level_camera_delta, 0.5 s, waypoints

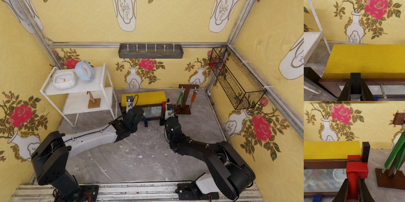R 90 632 461, -11 17 98, 99 1 11, 16. L -111 604 466, -10 33 94, 99 -1 10, 16. Camera 801, 1 76 65, 100 -1 0

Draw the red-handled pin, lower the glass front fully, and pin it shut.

R499501502500499500530 L499501499499500500530
